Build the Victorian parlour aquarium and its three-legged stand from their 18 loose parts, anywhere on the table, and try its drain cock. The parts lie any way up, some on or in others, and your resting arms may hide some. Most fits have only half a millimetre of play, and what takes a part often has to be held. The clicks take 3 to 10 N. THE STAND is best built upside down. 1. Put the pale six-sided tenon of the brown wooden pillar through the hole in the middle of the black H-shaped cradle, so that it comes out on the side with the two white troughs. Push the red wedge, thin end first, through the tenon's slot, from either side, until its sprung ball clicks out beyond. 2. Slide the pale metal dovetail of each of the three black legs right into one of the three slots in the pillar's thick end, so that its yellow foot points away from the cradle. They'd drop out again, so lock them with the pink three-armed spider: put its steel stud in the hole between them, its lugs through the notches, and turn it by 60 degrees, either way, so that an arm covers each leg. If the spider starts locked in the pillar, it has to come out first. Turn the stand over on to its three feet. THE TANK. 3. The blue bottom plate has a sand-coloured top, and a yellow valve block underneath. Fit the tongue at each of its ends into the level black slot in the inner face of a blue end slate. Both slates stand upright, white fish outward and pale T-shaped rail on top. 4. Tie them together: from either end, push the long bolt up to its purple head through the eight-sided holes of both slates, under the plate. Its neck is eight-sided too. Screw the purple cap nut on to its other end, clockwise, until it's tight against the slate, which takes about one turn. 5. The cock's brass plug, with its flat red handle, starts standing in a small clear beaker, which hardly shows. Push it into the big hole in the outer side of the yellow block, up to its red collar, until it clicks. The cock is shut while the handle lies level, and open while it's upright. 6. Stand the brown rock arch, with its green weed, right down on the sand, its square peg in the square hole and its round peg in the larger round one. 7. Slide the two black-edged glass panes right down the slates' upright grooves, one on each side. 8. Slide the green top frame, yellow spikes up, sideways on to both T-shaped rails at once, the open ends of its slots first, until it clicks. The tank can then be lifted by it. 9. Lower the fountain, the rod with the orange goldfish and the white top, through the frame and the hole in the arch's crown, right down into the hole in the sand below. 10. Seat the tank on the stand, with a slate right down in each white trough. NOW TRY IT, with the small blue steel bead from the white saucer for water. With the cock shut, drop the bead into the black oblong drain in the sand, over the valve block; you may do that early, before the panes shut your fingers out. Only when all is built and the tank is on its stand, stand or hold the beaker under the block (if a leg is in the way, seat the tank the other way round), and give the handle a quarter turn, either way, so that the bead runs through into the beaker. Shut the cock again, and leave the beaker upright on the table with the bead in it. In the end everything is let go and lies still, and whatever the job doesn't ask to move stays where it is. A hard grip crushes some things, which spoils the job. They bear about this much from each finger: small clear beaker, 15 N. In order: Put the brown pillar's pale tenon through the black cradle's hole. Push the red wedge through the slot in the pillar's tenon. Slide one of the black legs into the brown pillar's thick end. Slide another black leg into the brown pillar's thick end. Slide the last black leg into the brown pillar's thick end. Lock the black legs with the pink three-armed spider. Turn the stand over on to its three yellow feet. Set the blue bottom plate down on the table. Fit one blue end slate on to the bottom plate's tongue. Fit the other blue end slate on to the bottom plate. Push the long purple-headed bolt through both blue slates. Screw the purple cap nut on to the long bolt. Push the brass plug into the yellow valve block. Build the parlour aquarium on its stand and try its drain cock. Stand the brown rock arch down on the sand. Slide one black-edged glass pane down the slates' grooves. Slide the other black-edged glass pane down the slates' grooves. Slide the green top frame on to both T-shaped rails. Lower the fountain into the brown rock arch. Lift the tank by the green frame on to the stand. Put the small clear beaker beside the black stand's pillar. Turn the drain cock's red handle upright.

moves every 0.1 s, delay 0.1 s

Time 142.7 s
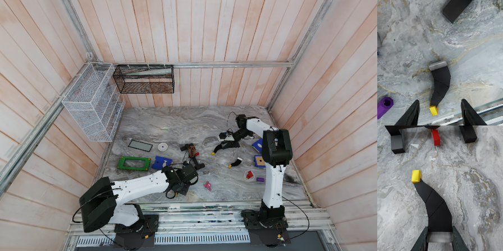C551 R552710381436576489478496597028 L490705320508597524592502462053

R501499484494498507490
R498498485493499506490
R497498485493500506490
R497498486493500506490
